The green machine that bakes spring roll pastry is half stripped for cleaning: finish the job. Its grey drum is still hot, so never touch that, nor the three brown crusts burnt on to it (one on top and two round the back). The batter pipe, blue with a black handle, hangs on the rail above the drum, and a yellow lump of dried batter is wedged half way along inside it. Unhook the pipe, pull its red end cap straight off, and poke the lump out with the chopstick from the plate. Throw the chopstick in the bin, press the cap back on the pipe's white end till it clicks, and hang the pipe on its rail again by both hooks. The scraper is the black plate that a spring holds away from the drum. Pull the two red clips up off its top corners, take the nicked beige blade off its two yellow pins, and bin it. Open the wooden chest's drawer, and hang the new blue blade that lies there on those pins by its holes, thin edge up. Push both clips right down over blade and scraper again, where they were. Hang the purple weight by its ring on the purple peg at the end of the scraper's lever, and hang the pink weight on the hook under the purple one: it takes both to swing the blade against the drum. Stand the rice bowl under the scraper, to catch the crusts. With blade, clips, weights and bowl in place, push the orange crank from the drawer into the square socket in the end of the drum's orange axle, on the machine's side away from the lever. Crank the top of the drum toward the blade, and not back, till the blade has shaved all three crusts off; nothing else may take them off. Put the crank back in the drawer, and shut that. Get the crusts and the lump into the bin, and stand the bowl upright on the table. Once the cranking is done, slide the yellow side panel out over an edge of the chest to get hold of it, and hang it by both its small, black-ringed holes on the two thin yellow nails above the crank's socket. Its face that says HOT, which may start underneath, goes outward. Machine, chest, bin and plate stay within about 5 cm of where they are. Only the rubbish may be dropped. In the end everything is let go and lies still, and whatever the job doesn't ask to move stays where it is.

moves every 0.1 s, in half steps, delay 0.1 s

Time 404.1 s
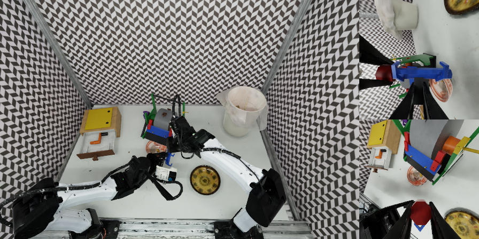C551 R482673350458581541590530532031 L476683345552537577479593469016

R502522487491498496490 L504472506506500492490
R502522487491498496490 L504472506506500492490
R503514490493498496490 L505478503505500494490
R503508495495500497490 L504484502503500495490
R502502496496500498490 L504488502
R503500499 L502490501502500496490
R502498501498500499490 L500496500501500498490
R502496501 L499502497499502502490
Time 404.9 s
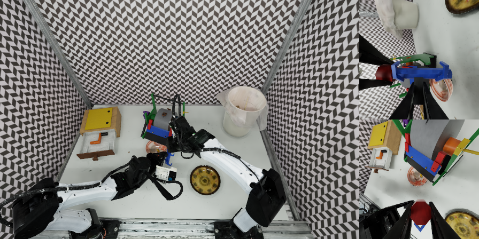C551 R482673350458580542590531532031 L476683346551537578479593469016

R503494504500500500490 L499510497
R503496504 L500510496496502503490
R503496504 L500512496
R503496504 L500512496
R503496504 L500512496
R503496504 L500512496
R503496504 L500512496
R503496504 L500510496
R501498503 L500512496
R501498503 L500512496
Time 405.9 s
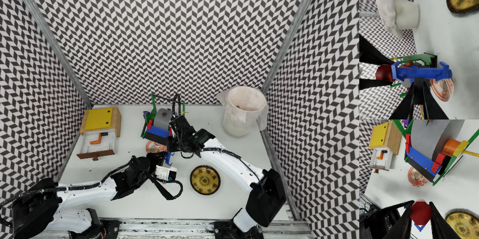C551 R482672350458580542590531532031 L476682346551536578480593470016

L498512495
L497512496
L497512496
L496512498
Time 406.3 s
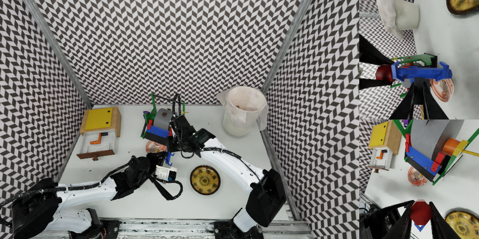C551 R482672350458581541590531532031 L476682345552536577480593470016

L496512498
L496512498
L496512498
L496512498
L496512498
L496510498
L496510498
R501496503 L498508499
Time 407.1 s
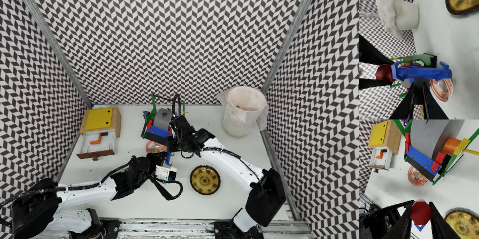C551 R482673350458581541590531532031 L476682345552537577480593469016

R499496502 L498508499
R499496502 L498508499
R499496502 L498508499
R501496503 L498508499
R501496503 L498508499
R499496502 L498508499
R499496502 L498508499
R499496502 L498508499
R501496503 L498508499
R499496502 L498508499
R499494502 L498506499
R501492503 L498506499
R500490504 L498506499
R500488504 L498506499
R499486502 L498506499
R499486502 L498508499
R500486504 L496508498
R500484504 L496510498
R499482506 L496510498
